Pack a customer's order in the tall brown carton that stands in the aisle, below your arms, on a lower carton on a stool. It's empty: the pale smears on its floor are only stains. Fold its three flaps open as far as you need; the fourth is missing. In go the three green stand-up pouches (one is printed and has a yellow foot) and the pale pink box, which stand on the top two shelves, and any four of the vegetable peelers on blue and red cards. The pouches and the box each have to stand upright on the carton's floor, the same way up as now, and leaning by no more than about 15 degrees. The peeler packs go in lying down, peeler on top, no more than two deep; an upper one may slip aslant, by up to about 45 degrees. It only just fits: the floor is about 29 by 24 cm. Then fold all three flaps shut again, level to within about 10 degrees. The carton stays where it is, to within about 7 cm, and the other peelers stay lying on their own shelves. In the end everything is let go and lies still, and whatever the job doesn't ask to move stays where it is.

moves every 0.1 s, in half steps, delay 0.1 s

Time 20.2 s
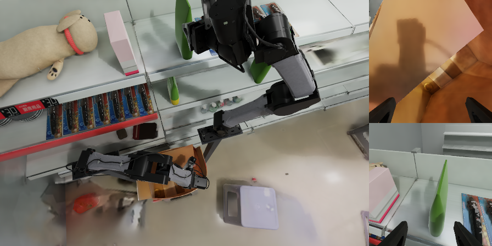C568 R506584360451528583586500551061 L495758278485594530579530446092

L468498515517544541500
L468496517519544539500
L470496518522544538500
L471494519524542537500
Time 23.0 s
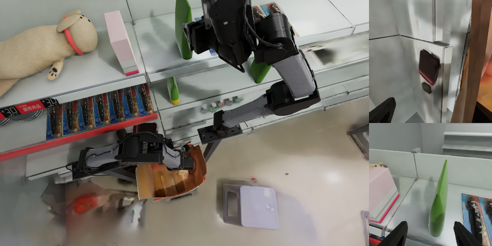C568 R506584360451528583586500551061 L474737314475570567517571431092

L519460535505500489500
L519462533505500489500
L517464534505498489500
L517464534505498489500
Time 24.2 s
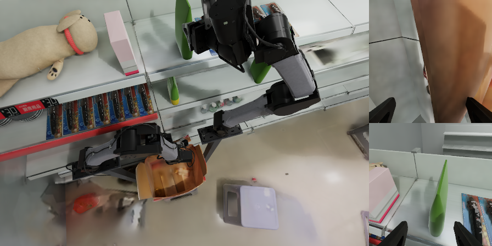C568 R506584360451528583586500551061 L473736320475570567516571431092

L519468514505498489500
L512480510502498492500
L505492506
hold
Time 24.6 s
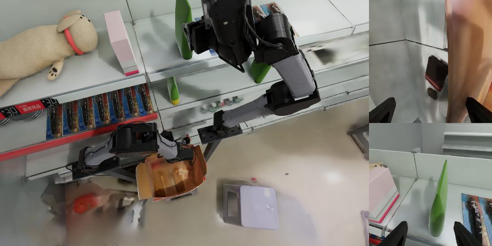C568 R506584360451528583586500551061 L476732322478570568520571433092

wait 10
R497504516495506496494 L506484475494498498500
R493506531490512493494 L513466452489496495500
R487508542484516491500 L519450430484494491500
R481510530484506491500 L518454432482494490500
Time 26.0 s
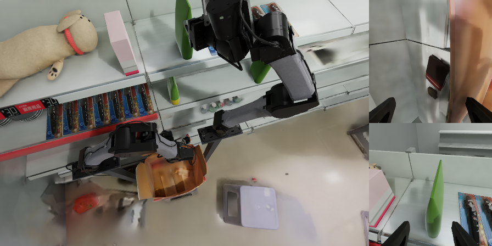C568 R507583365459531586590501543055 L477728320479571567521570432092

R479516527482504490495 L514448431483492488500
R485516529480506490495 L509442436483488488500
R487512536478512491500 L508430431483486487500
R491512524483506493500 L507446443486490490500
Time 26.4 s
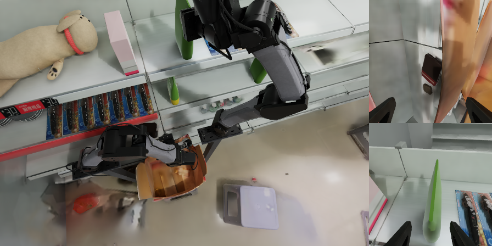C568 R504584371466540585593499537051 L479719312483576563527565429092

R489520524481508494494 L500440458491488487500
R492522527479510494494 L490432472494488486500
R496510534478516497500 L485416474497486482500
R496512526480512498500 L482430476496490486500
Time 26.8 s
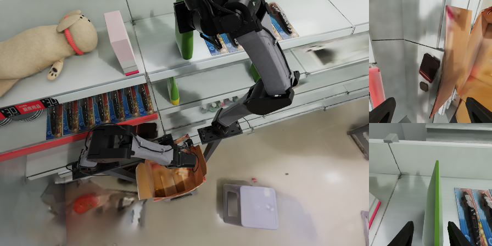C568 R500586377474548584595498531045 L481708309489578562536561429092

R496518522482506497493 L475434478497490489500
R499516518484502497493 L467436484499490489500
R499508523488500498500 L462426487500488487500
R497506518490498499500 L472436488499490489500
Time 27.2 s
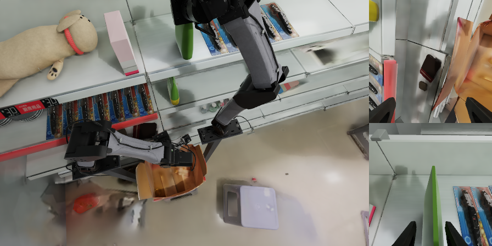C568 R500587382477554581596500527038 L479697308494578562545558431092

R496510507492496498492 L474434490502492488500
R496508499495496496492 L467434492502492488500
R499504496497496497500 L462422495504492487500
R501504498 L470432495503492489500
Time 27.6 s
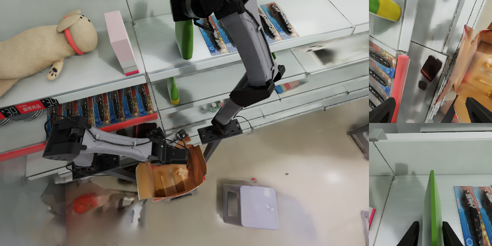C568 R499588383477556580596500527031 L476685308499579562553553433092

R501502498497496497495 L471432500504492487500
R500502500497498497495 L468432503506492487500
L465420504505492483500
L469432505506494487500
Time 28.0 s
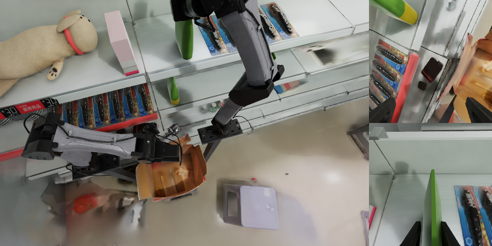C568 R499587383477557579596500528026 L473673309505578563559548435092

R500504500501500498494 L469432507506494487500
R500502500500500500494 L469432507506494487500
L466418510505492483500
L472428510505492483500
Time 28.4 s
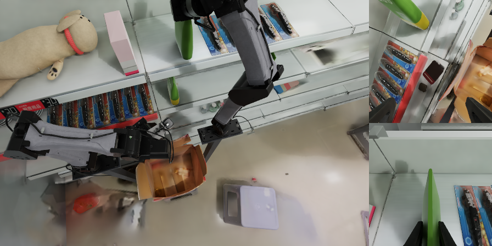C568 R499588383477557579596499529021 L468663310511576564564544437092

R500502500500500500480 L473424513504492480500
R500502500500500500480 L474420515504492478500
R500502500500500500487 L472408517504492474500
R500500500500500500490 L479418515503494478500
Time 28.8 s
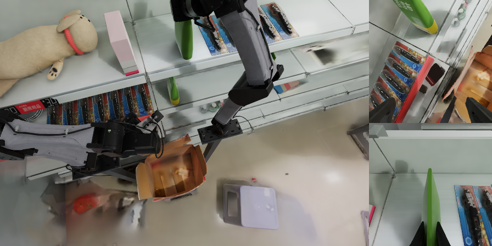C568 R499588383477557579596499529011 L463653312516574565570538439092

R500500500500500500490 L474420515504494478500
R500500500500500500490 L470422516504494480500
L465412519504496478500
L473422515504496480500
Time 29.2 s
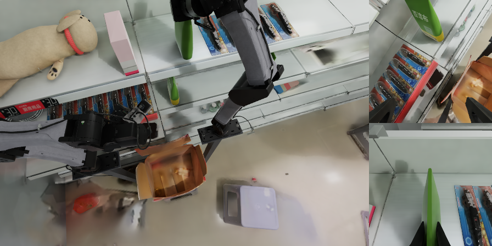C568 R499588383477557579596499529011 L458642314522571567576530443092

L470424516504496480500
L466428517504496480500
L458420523504494478500
L468430515502498480500
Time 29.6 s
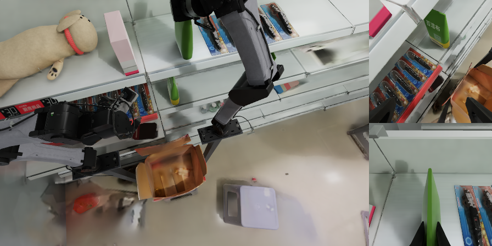C568 R499588383477557579596499529011 L451632318526567570581524447092

L466434517502496480500
L462442516501496482500
L454438520501494477500
L467444511500498479500
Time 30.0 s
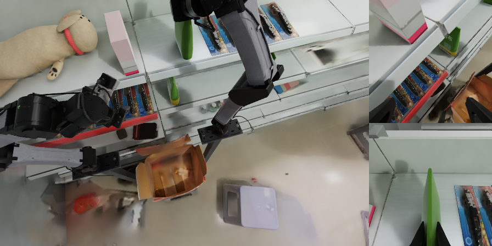C568 R499588383477557579596499529011 L442624323526562574587518454092

R501492498504500501490 L468444509503498478500
R501484496508500502490 L468446509503498478500
R502476494510500503490 L460444515505494476500
R504474495511502503490 L472444510505498476500
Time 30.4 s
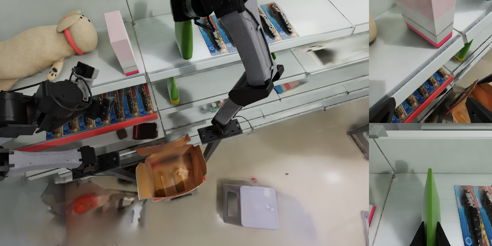C568 R499588383477557579596499529011 L433618326524559577591514461092

R506468495513502504490 L482444505507500477500
R506464495515502505490 L495446503508504480500
R509460497517504505490 L499450504508502480500
R511458497517504507490 L501452504510504480500
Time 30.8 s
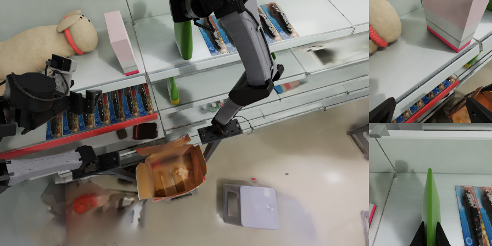C568 R498588382476557579595498530011 L423613327521555581595509469092

R513456498517506507490 L505452504510504480500
R513456498519506508490 L510452503510506480500
R513454498518506510490 L515452505510508480500
R515452500518506510490 L515454505510506480500
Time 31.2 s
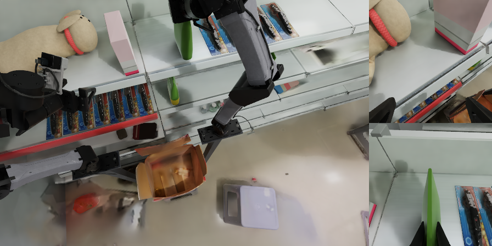C568 R498588382476556579595497531011 L419612327518554582596508473092

R515450500518506510490 L515452505511506478500
R515448500519506512490 L515450505513508479500
R515448500519506512490 L517452505510508480500
R515450500517506512490 L524454505512510481500
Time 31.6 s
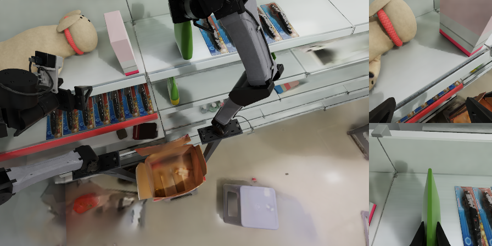C568 R498587382477556579595497530011 L417610327517553583597507476092

R515450500517506512490 L530458503510512482500
R515450500517506512490 L530460503510512482500
R513452500517506512490 L530462503509512484500
R513458500515506511490 L530462505509512484500
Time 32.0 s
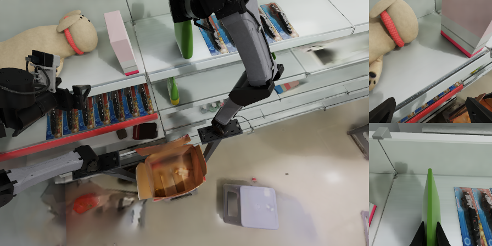C568 R499585381477554581595497530011 L417609327518552583597505475092

R508468500512504510490 L526466504508510486500
R506476502508502509490 L522476504505506489500
R504480501506500508490 L513488504504504495500
R500488500505500506490 L507496504
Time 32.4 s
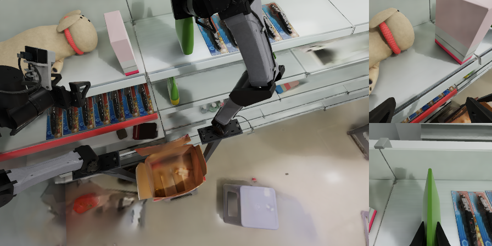C568 R500582382476549584596498528011 L419605328524547585596501472092

R498496499 L505502504
L503506503
R496508501 L501506502
R493510502 L499506502
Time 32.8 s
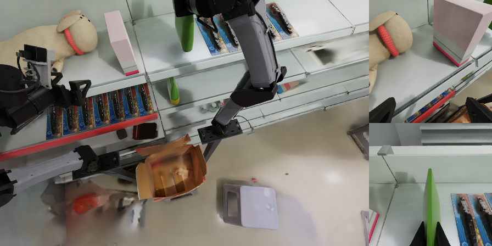C568 R500580381476547585596500527011 L420604328525547585596500472092

R494510500 L498504501
R496510501 L498504499
R496508501 L498504499
R498506501 L498504499
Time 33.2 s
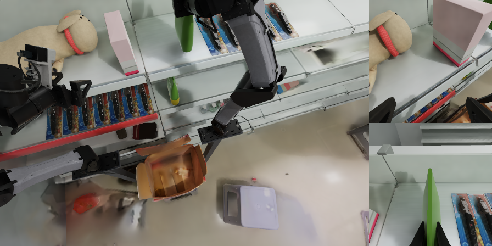C568 R500581382476548585596499528011 L420604328525547585596500471092

L498504499
L500504500
L500504500
L498504499
L498504499
L500504500
L500504500
L500504500
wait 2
